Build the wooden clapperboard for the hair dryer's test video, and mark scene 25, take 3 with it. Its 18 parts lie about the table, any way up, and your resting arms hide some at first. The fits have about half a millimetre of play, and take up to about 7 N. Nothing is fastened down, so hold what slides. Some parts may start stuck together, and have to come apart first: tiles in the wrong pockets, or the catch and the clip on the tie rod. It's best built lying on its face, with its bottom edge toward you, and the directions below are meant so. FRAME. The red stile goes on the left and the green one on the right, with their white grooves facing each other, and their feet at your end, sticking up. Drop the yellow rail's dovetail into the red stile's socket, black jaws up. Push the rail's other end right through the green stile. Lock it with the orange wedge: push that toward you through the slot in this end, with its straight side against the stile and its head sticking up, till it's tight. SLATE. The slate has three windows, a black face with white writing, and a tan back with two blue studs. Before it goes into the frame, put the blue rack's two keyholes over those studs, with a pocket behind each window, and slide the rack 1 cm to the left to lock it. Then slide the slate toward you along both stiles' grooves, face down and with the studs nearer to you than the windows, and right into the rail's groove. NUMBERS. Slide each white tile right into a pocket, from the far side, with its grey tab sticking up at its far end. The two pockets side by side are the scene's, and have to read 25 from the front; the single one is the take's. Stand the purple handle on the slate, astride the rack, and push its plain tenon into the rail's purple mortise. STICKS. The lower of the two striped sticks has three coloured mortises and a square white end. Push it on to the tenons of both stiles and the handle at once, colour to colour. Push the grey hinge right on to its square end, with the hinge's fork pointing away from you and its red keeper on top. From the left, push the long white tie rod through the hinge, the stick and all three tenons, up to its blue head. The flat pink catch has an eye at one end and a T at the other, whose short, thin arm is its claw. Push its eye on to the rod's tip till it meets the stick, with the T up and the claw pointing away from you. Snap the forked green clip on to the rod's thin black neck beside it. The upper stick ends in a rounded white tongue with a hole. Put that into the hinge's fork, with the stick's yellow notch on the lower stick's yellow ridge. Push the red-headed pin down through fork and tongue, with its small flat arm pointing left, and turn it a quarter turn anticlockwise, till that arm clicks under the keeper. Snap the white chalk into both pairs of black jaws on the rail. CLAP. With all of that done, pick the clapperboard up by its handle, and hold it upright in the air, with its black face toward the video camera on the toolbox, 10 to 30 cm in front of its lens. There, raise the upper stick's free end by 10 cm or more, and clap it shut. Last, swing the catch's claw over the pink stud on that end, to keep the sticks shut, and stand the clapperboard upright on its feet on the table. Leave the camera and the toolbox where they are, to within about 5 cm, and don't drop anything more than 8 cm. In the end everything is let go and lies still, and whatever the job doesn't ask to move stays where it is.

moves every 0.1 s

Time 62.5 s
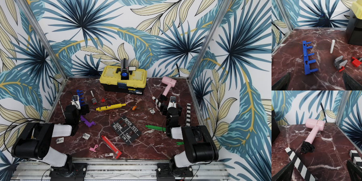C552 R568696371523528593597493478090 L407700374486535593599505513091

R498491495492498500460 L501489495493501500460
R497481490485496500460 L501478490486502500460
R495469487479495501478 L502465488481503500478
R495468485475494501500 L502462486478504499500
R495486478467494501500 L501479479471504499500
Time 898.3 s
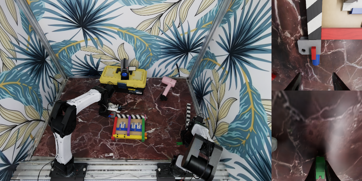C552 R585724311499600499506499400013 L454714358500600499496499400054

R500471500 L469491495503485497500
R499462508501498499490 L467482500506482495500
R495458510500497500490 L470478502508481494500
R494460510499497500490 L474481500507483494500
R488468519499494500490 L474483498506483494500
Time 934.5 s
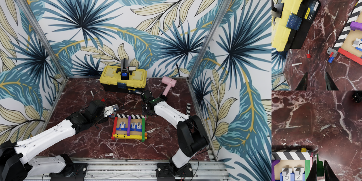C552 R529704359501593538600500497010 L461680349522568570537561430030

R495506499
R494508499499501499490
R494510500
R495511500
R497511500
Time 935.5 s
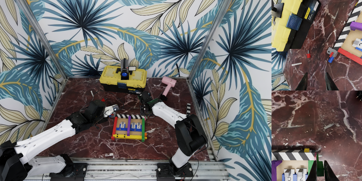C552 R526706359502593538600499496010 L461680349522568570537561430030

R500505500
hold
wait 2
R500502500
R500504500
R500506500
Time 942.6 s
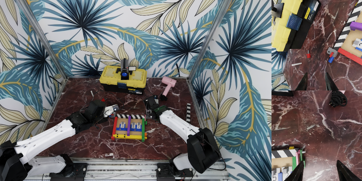C552 R539700354513586549599491489055 L461680349522568570537561430030

R540514501480500494500
R530512500484500496500
R528512497483499498500
R530513497481499499500
R537512501479500500500
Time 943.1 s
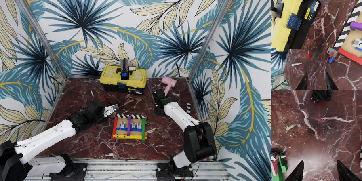C552 R553701357520592533598484485055 L461680349522568570537561430030

R529512499483500501500
R528513496483499502500
R530513495482499504500
R536512500480500505500
R528511498484500504500
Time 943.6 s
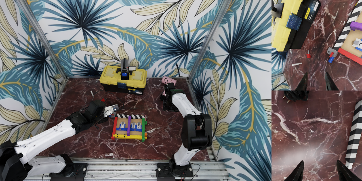C552 R569701361521596517597483481055 L461680349522568570537561430030

R525512496484499506500
R527512493483500508500
R535512498482501509500
R528512495485501508500
R525512492485500509500
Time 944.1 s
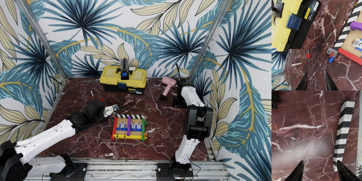C552 R584702364517598504596484477055 L461680349522568570537561430030

R525511491485500511500
R532511496484501512500
R525512492487501511500
R524513488486501512500
R524512486486501514500
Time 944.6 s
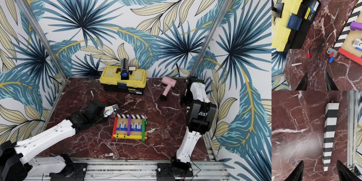C552 R597702366510599494596489474055 L461680349522568570537561430030

R527511493487501514500
R522513490488501513500
R511520484488500512500
R501524482489499512500
R498526485491499511500
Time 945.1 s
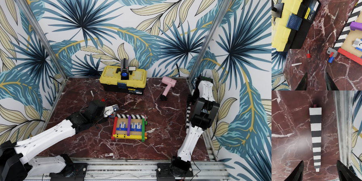C552 R607705366503599487596493472055 L461680349522568570537561430030

R498524488493499510500
R496522489494499508500
R496521490495500507500
R494523490495500507500
R494525489495500507500
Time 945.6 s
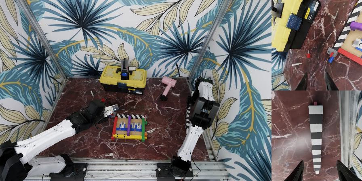C552 R607708365501599485596494473055 L461680349522568570537561430030

R494525489496500507500
R494525490496500507500
R494521491496500507500
R495516492497500506500
R495515491496500506500
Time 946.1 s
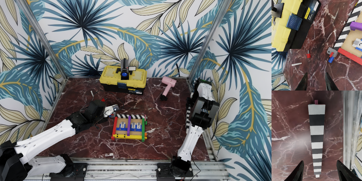C552 R607712365501599485596495473055 L461680349522568570537561430030

R494515490496500507500
R495514490496500507500
R494514490496500507500
R495512491496500506500
R496509494497500504500
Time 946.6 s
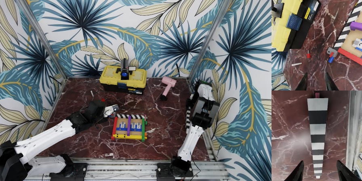C552 R607714363497599483596498472055 L461680349522568570537561430030

R496505496498499502500
R497502497
R499500499
hold
R500498500
R500498500
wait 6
R500506499
R500511498
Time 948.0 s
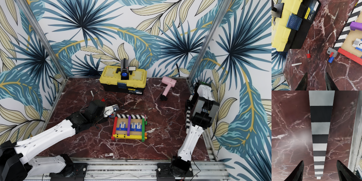C552 R606716362495598481596499473055 L461680349522568570537561430030

R499515498500501500500
R501511502
R502509504
R502510504
R501512502
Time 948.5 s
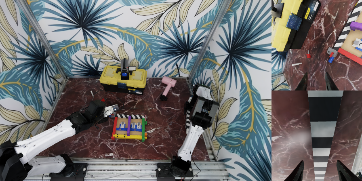C552 R605720360495598480596500473055 L461680349522568570537561430030

R501512502
R502512503
R502511503
R502508504
R502506504
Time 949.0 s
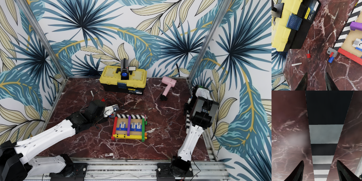C552 R605723360495598480596500473055 L461680349522568570537561430030

R502504504
R501504503
R501504503501501500460
R501504502501501500460
R500503501500501500475
